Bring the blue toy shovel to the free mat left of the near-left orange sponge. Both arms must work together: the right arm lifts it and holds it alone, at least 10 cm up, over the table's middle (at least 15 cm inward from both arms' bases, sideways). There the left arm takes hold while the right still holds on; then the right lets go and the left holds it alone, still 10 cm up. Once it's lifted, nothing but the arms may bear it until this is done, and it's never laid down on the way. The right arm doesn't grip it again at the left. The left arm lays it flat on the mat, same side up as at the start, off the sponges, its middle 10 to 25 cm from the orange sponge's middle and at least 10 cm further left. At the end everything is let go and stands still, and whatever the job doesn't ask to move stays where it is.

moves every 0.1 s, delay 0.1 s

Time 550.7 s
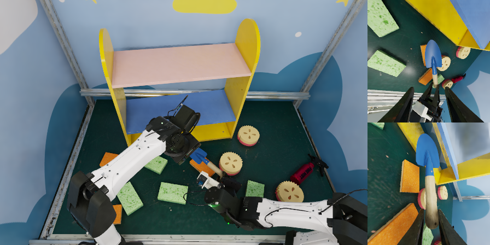C552 R540700341500543590542418539024 L511679352533591525569458559056

R475463511512502513490 L515499502498500496500
R476464511512502513490 L515500502498500496500
R477463511512502513490 L514500501498500496500
R480464510512502513490 L512500501498500496500
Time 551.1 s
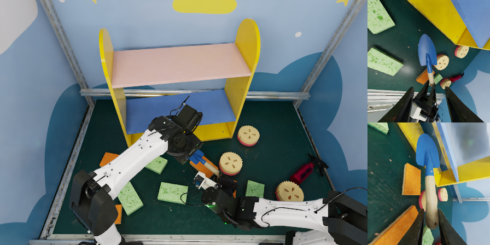C552 R537700341499543590541418540024 L513679352535590525568457559056

R482463510512502513490 L510500501499500497500
R483463511512503514490 L508500502
R484464511511503514490 L507500502
R485465510511503513490 L506500502
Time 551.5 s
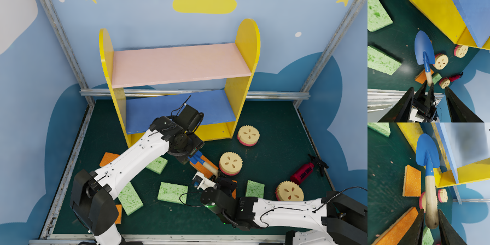C552 R537699341498542591541418539024 L514679352536590525568457560056

R485465510511503513490 L506500501
R486468509510503513490 L506500501
R488474507508502512490 L504500500
R492483505505502509490 L503500500
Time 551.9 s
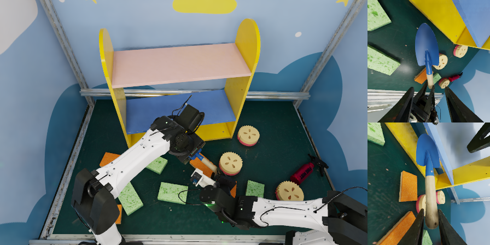C552 R534693343498536593546417533024 L515679353536590525567456560056

R494489503503501507490
R495493502502500505490
R497497501501500504490
hold
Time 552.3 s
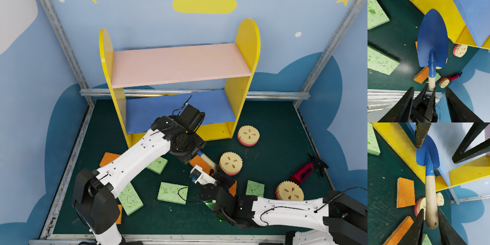C552 R533690344497532595551419530024 L515679353537590524567456560056

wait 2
R501502499
R501502499
R500502499
R501502499
R501502499
R501502499
R501502499
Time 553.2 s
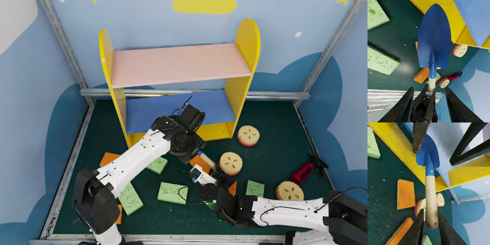C552 R533690344497532595552420529024 L515679353537590524567456560056

R501502499
R501502499
hold
L503505502
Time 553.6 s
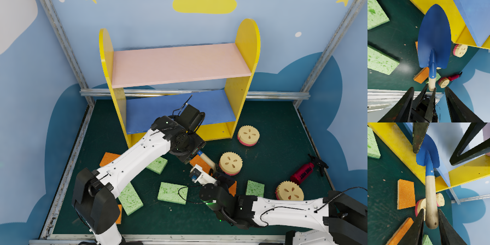C552 R533690344497532595552420529024 L515679353537590524567456560056

L507510504
L509514506
L509515506
L506514505499500500500
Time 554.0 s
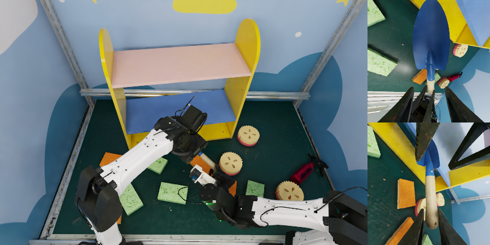C552 R533690344497533594551419530024 L518682354537590524567456559056

L505513503
L504513502
L503512501
L502512501
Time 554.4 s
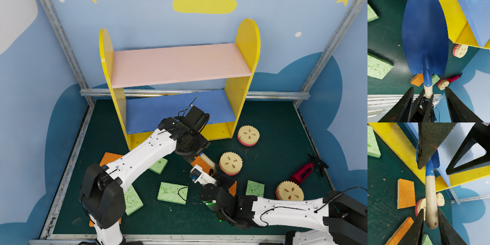C552 R533690344497533594551419530024 L520684356538589525567455559056

L502513500
L501513500
L501514499
L501514499
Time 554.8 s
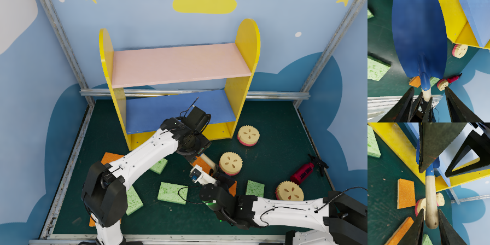C552 R533691344497533594551419530024 L521685357538589525567455559056

L501515499
L500514498
L498512498
L497511497
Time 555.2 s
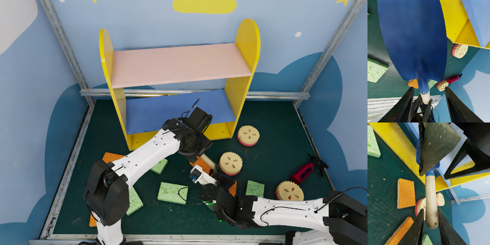C552 R533691344497533594551419530024 L523686357539589525567455559056

L496510497
L496510496
L496510496
L496508497
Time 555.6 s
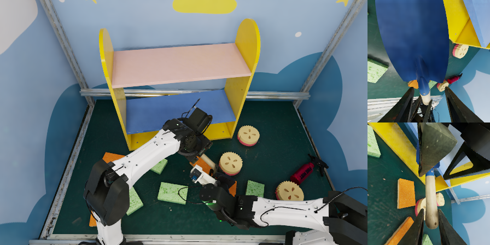C552 R533691344497533594551419530024 L522688357538589524567456559056

L498504498
L499502500499500500460
L499500500500500499460
L499500500500500499463
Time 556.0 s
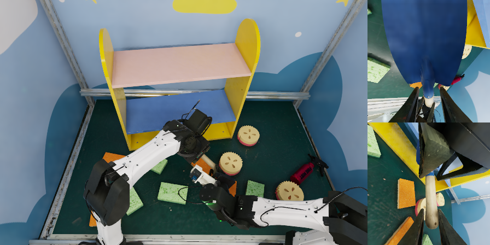C552 R533691344497533594551419530024 L522689356537590523567457560020

L500500501500500499481
R499499501 L500498501500500500482
R499498501 L500498500500500500482
R499498501 L500498500
R499498501 L500498501
R498498501 L500498500
R498499501 L500498500
R498498501 L500498500
R499498501 L500498500
R499498501 L500498500
R499499501
R499499501 L500498500
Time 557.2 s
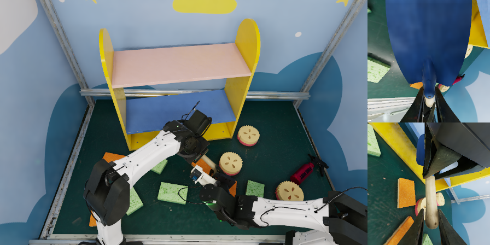C552 R533691344497533594551419530024 L522689356537590523567457560019

R499499500
hold
R499499499500500500529
R500499498500500500529
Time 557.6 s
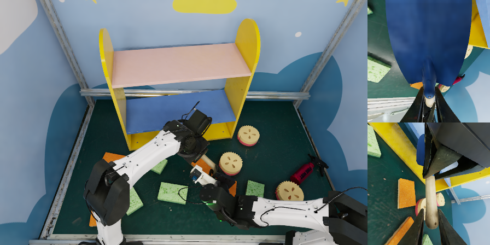C552 R533691344496533594551420530027 L521689356537590523567457560019

R500494490500500500525
R501489482
R503486476 L489499498500501500490
R507487476500503498500 L478500496500503501490
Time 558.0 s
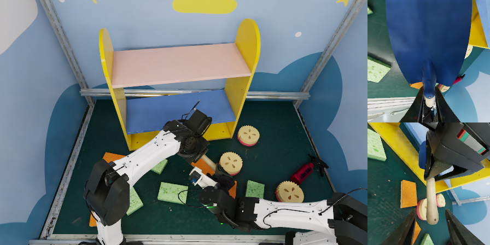C552 R530687340492533594553421532052 L522689356537590523567457560019

R512491480500504496500 L465501492499505503490
R514494482500505495500 L454500488499506504490
R515496486501505494500 L452498485499508504490
R514495488501505495500 L453499483499509504490
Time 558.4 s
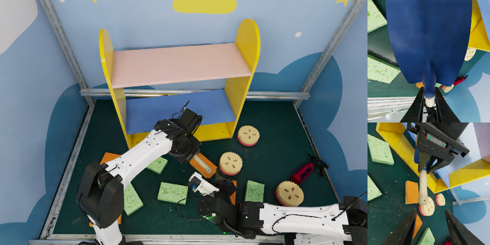C552 R530684333491534594553422534052 L510689355535591520570460559019

R514496490502505495500 L454501482499510504490
R513495491502505496500 L454504481498511505490
R512495493502505496500 L454504481498511505490
R512494494503504496500 L454504481497511505490
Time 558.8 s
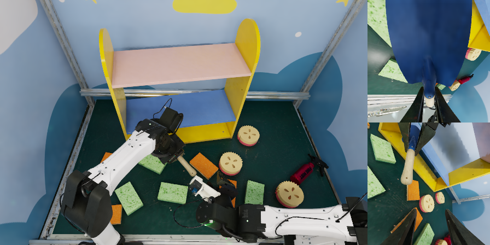C552 R530683330492535593553422534052 L496689353533593518574463555019

R512495495503504496500 L454505480497511505490
R512496494503504495500 L454506479497511505490
R511495495503504496500 L454507479496512505490
R510494495503504496500 L455507479496512504490
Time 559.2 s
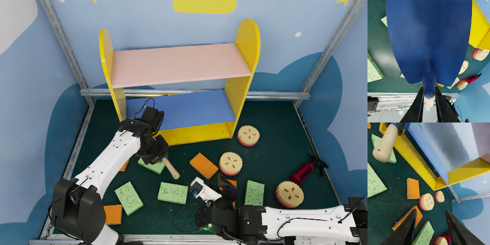C552 R531682328492535593553422534052 L481689351531594514579466551019

R510495495503504495500 L455507479495512504490
R510495495503503495500 L456508478495512504490
R510497497503503495500 L457508478495513504490
R510499499504503494500 L457508478495513504490
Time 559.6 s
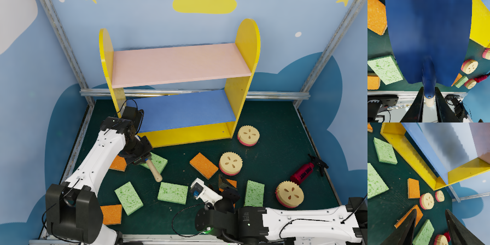C552 R531680326492536593554423534052 L467690350528595510583471547019

R510499500504503495500 L458509479494513504490
R509498500504503495500 L458509479494513504490
R509498501504503495500 L459510481493513505490
R509498501504503495500 L458512483492513505490
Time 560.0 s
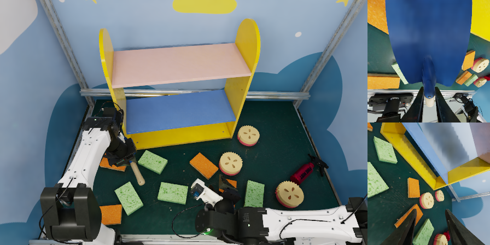C552 R532680326493535593554422533052 L453691347526596506588474541019

R507499501503503495500 L457513486492513506490
R505500500502502496500 L456511488493513506490
R502501500501501497500 L456510488493513506490
R501502500 L456510489492513505490
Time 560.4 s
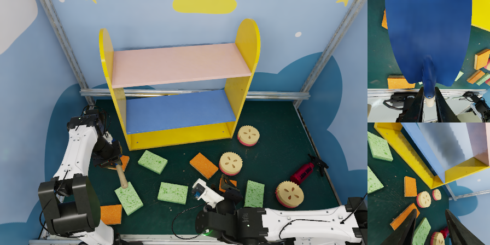C552 R534680326496533594551420530052 L437694347521598501592480534019

L456511489491512505490
L456512489491512505490
L457511488491512505490
L457511488491512505490
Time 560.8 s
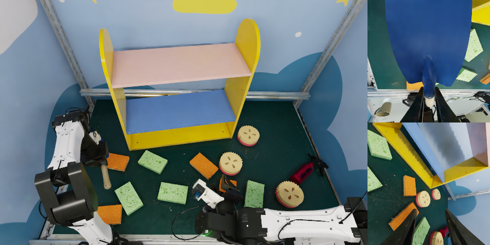C552 R534680326497533595551419530052 L422697347516599495595486527019

L458512488491512505490
L458514487490512505490
L461520487489511505490
L463524487488511504490
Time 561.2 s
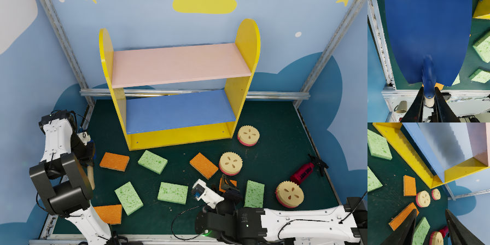C552 R534680326497533595551419530052 L410700348511599491597491521019

L469531488488510504490
L472535490489510504490
L480534491490508503490
L485534490490507503490
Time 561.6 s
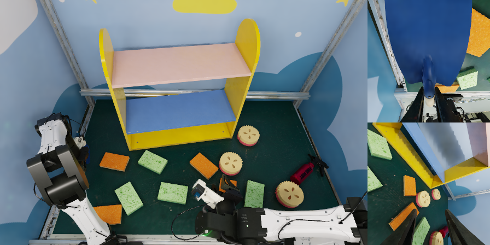C552 R534680326497533595551419530052 L401711348506598482599496513019

L491531489490505502490
L494530486490504501490
L497527485491503501490
L499525484491503500490
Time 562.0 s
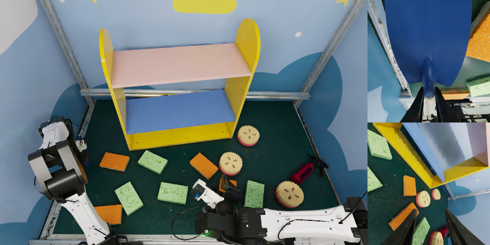C552 R534680326497532595551419530052 L399717348504598479599498511019

L500521485491502500490
L501519485491502500490
L502518484491502499490
L503516483491502499490
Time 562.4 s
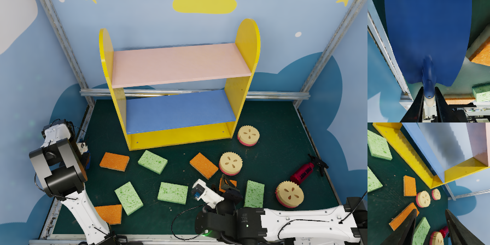C552 R534680326497532595551419530052 L398721348503597478599500510019

L503515483491502499490
L503515483491502499490
L504515483491502499490
L504515482491502499490
